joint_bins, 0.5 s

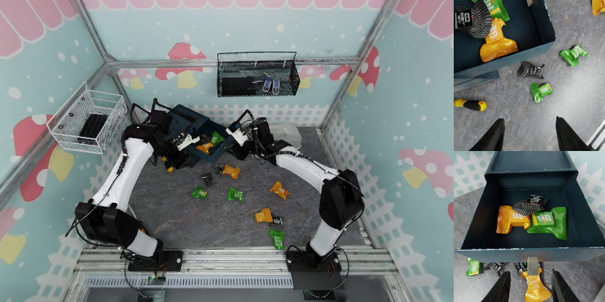R joints 31 100 81 -16 -22 -13, 405 13 219, 46 71 -54, 83 -56 -2, 44. L joints -11 87 94 -75 18 38, 315 193 250, 28 -37 -89, -78 -62 1, 55. Camera -136 30 859, 63 0 -78, 0 -100 0

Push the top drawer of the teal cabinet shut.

127 131 110 151 127 129 123 128 128 128 128 128 128 154
